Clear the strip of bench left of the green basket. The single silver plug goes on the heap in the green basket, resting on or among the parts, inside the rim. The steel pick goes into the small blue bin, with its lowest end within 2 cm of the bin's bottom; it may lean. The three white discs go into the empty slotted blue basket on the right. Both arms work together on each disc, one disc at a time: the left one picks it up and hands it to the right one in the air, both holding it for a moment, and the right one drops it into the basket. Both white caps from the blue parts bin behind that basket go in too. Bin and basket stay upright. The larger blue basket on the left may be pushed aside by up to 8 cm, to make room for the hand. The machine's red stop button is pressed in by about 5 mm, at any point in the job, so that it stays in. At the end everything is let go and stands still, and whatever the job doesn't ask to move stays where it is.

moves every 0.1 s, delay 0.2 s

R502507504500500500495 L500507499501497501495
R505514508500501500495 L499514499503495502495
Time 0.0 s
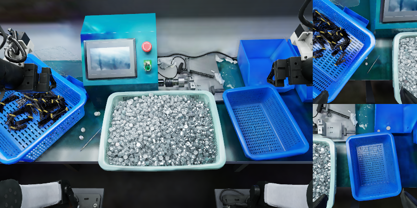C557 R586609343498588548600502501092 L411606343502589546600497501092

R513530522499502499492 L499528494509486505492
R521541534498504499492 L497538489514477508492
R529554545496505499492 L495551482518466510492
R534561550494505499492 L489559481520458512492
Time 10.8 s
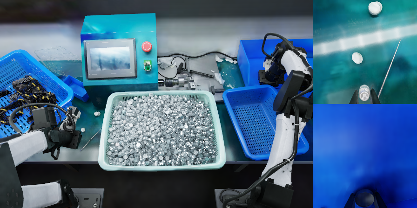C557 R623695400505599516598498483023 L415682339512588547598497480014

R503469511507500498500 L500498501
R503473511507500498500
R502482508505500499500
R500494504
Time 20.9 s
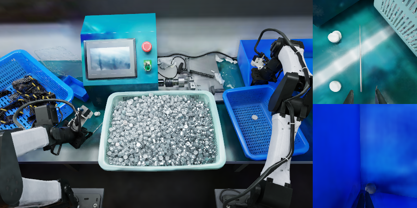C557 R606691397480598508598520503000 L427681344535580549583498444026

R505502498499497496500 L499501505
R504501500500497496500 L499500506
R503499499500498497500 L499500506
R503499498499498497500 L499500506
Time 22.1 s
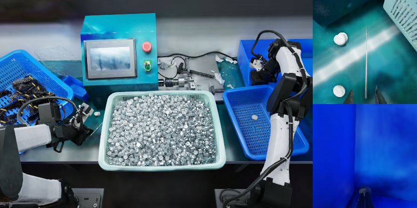C557 R608692397484599506599515507000 L426682346533581548585498447026

R500497500
R500498500
R500499500 L501507500
R499501500 L502513499
R499503499 L503520496
R500504499 L505525491497501499500
R500505498498500500500 L506525485495501498500
R500506498 L506522482494500498500
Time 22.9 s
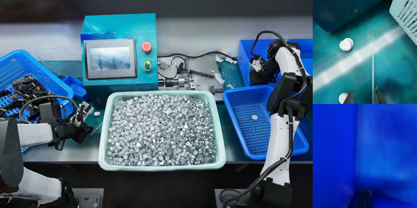C557 R607693397485599506599515507000 L425684350532579552585501447026

R501505500 L506517484496500499500
R501506501 L505516485496500499500
R501506501 L505514483495500498500
R501506501 L505512483495500498500
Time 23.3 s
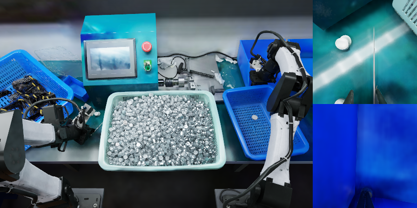C557 R607693397485599506599515507000 L426688350532579552584501446026

R501506501 L504510485496500499495
R501506501 L504510485496500499495
R501506501 L504509484496500499492
R501506501 L504509484496500499492
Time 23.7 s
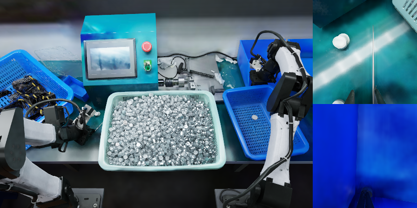C557 R607693397484599506599515507000 L426689349532580551584500446022

R501505500 L503507488497500499492
R500504500 L502506490497500499493
R500503499 L501506491497499500494
R500502499 L500505492497499500495
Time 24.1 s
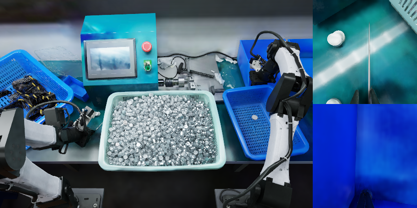C557 R607694397484599506599515507000 L427690348534579551584499446009

R500502499 L499505493497499501495
R500502498 L498505494497499501500
R500502499 L498504496
R500502499 L498504496
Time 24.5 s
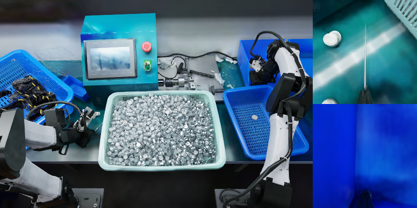C557 R607694397484599506599515507000 L428690347535579550584498445000

R500502499 L498504496
R500502499 L498497496
L499489497
L499483499
R500502499 L499476506
L500477514506501500500
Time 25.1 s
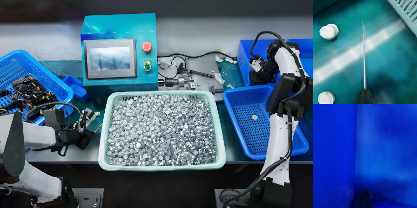C557 R607694397484599506599515507000 L427690343533583545585495447000

R500502499 L500477521509501500500
R500502498 L500478524511502499500
L501478525511502498500
R500502499 L502478525511502498500
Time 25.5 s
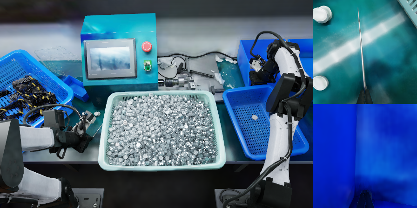C557 R607694397484599506599515507000 L426690339531586541586494449000

R500502498 L503478525511502498500
R500502498 L502479524510502497500
R500502498 L503482520508502497500
R500502498 L503488513506502498500
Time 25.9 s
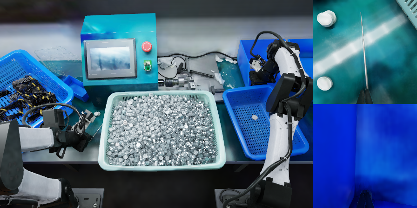C557 R607694397484599506599515507000 L426687342531584545585497448000

R499502498 L502494506503501498500
R499502498 L501498502
R500502498
R500501498
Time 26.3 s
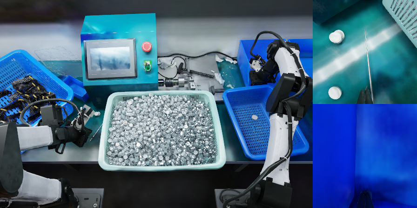C557 R607694397484599506599515507000 L427684345533581548584497447000

R499501498
R499502499
R501503499 L501499496500497501512
R502504499 L502497492500493501512
R506504501501502499500 L502496488499489501520
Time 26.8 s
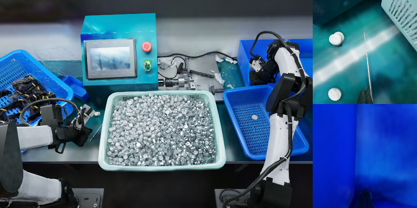C557 R607694397484599506599515507000 L427684346534581549584497447003

R508504503502503498500 L501501480497487500513
R510505503502503497500 L499509480494489500506
R512505504502504496500 L498512482494492501500
R515505505502505496500 L498515484493495501500
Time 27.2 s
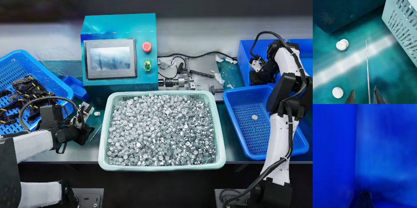C557 R607694397485599506599515507000 L428678346530578556588499453023

R518505505503506495500 L498514484494496501500
R521506506504506494500 L498514485494497501500
R524506505503506494500 L498514485494498502500
R524506503502506494500 L499510489496498502500
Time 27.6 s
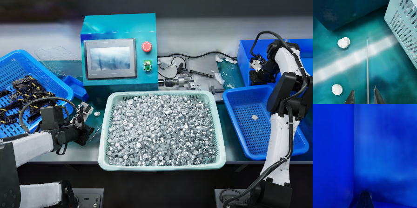C557 R608694399486599510599514505000 L428680345528579555590498456023

R525506503502506493500 L499506493
R524506502501506494500 L499503496
R521507499500505494500
R520507498499505494500
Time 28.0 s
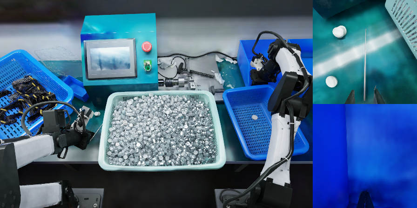C557 R609694400487598512599513503000 L427682342526581552591498458023

R520507498499505495500
R520500498500504495500
R520493498500504495500
R520486498501504494500
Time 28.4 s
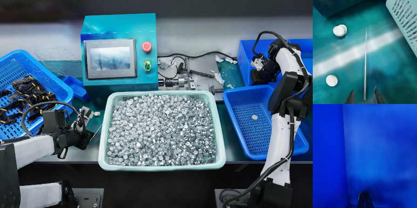C557 R610694401488598513599512503000 L427682342526581552591498458023

R520480499501504494500
R518475500503504494537
R516469505506504493537
R510464510510502492521
R506454513512501492500
R504456513511501493500
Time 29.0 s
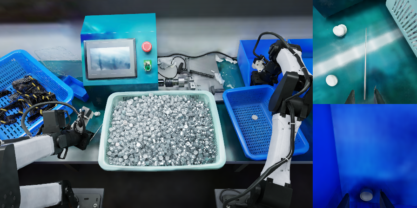C557 R612695398491599510600509501036 L427682342526581552591498458023

R503460514509501494500
R503462515509501496500
R502462515509500496500
R502462515509500497500
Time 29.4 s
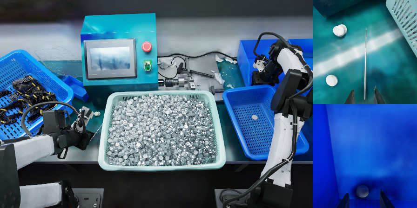C557 R613694398495599511600505501037 L427682342526581552591498458023

R502462515509500497500
R503462516509500497500
R503462516509500497500
R503464516509500497500
R502471512508501498500
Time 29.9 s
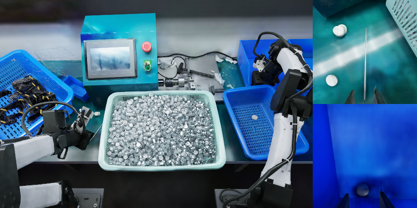C557 R613692399495599512600504501037 L427682342526581552591498458023

R501480507505501499500
R501491504
hold
R499505499
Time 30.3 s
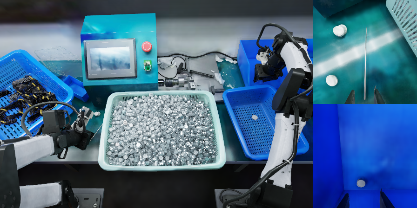C557 R614683402498598519600502501037 L427682342526581552591498458023

R499507498
R499507498
R499507498
R499507498
R499506498
R499506498
R499506498
R499506498
R499512496497499501500 L501506500
R499517494496499502500 L501513500
R498524492494499504500 L501521497
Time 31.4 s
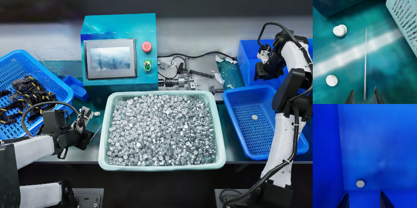C557 R614683403498598520600502501037 L427682342526580554591499458023

R498529490492498505500 L502527493495501499500
R499528493494498505505 L502523493495501499500
R500522498497498504505 L502517493496501499500
R500513501500498503500 L502513495
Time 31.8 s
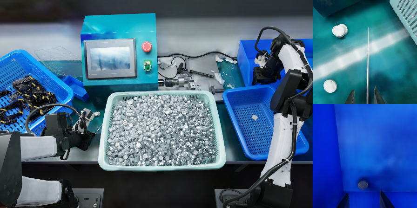C557 R613691399495599511600505501039 L427688343526580554591499458023

R500508503 L502512496
R501508503 L501510495
R501510501 L501507495497500499500
R500510499 L501505496
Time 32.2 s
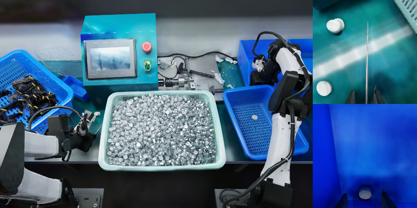C557 R612694399494599510600506501041 L427690342526580554591499458023

R499510496 L502505497
R500507497499499502495 L502505497
R500507497499499502495 L501504497
R500507498499499502495 L500504497
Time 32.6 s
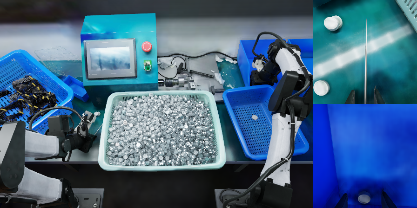C557 R612695399494599511600506501039 L428690342526580553591498458023

R500507498499499502495 L500504497
R500506498499499502495 L500503497
R500506498499499502495 L500503496
R499505498499499501495 L500503497
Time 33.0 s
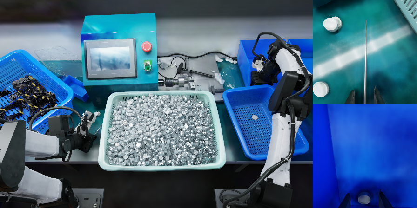C557 R612695399493599511600507502032 L428690342527580554590498457023

R499505499499500501495 L500503497
R498505498499500501495 L500503497
R498505499499500501495 L500503497
R497505499499500501495 L500503497
